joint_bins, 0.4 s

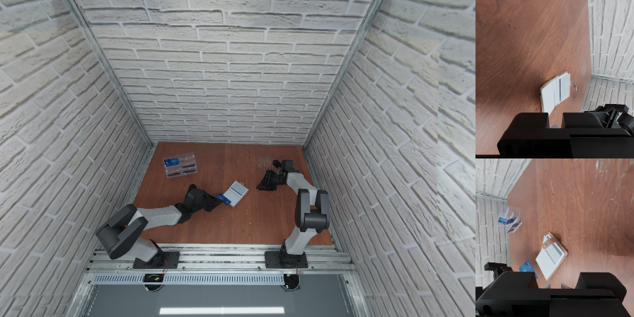R joints -3 101 63 -31 -45 16, 338 -196 98, 30 69 -65, -4 -68 -73, 18. L joints -39 88 30 23 3 -88, 266 17 78, 60 -56 -57, 41 -39 82, 0. Camera -118 -52 935, 62 -2 -78, -1 -100 2

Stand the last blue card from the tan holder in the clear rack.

128 128 128 128 128 127 68 128 128 128 128 128 128 0
